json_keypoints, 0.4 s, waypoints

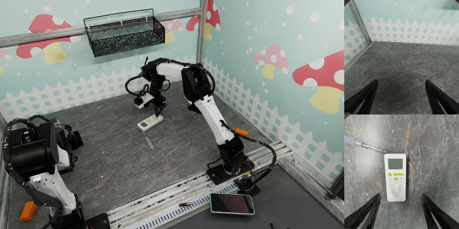R 444 -127 69, -4 26 -96, 95 32 5, 81. L 393 296 95, 95 2 -32, 3 -100 4, 93. Camera -416 156 759, 71 -33 -63, -43 -90 -1
{"right": {"points": [448.4, -158.1, 184.2, 395.6, -142.9, 66.1, 491.6, -110.4, 71.0]}, "left": {"points": [279.0, 293.3, 132.9, 394.7, 239.2, 97.2, 390.8, 352.3, 92.7]}}

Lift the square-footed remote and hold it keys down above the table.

{"right": {"points": [442.8, -158.3, 177.6, 382.5, -143.5, 63.3, 477.2, -109.8, 61.9]}, "left": {"points": [279.0, 293.3, 132.9, 394.8, 239.2, 97.2, 390.8, 352.3, 92.8]}}
